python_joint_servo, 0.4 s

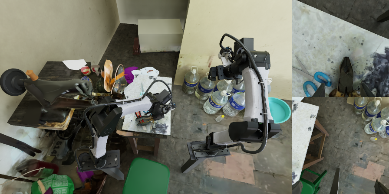R joints -12 77 100 -85 -6 -10, 275 -347 326, 49 2 -87, 1 -100 -1, 92. L joints -59 112 80 -42 -4 22, 233 -48 62, 20 -20 -96, -97 -20 -17, 45. Camera -200 50 905, 56 -3 -83, -10 -99 -3
right.servo_j([-0.212, 1.342, 1.739, -1.478, -0.107, -0.181])
right.gripper.move(0.092)
left.servo_j([-1.027, 1.961, 1.390, -0.725, -0.063, 0.381])
left.gripper.move(0.045)

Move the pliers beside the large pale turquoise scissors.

left.servo_j([-1.020, 1.976, 1.357, -0.690, -0.048, 0.375])
left.gripper.move(0.046)
